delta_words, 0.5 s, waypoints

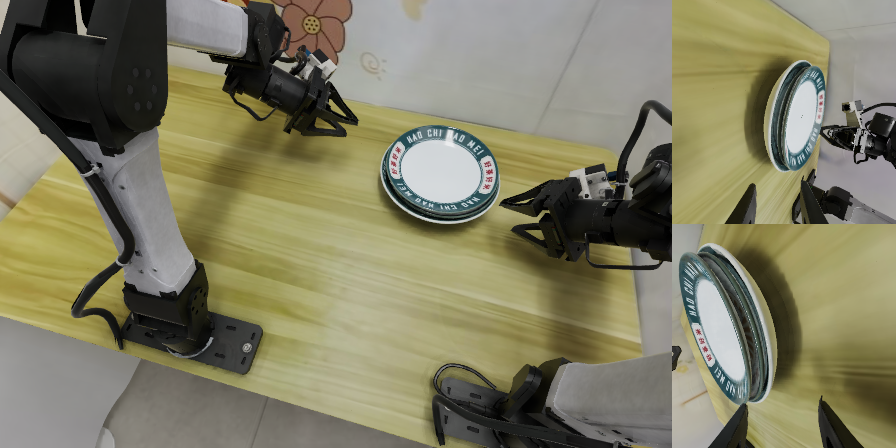R 274 486 300, -49 71 51, 52 71 -48, 48. L 13 449 458, 86 51 -9, 50 -86 -12, 30. Camera 551, 0 86 51, 100 0 0

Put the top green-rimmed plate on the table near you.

R left 4 up 8 away 2 tipaway 1 cw 5 tipleft 4 close 1 L right 6 up 4 near 2 cw 1 tipright 2
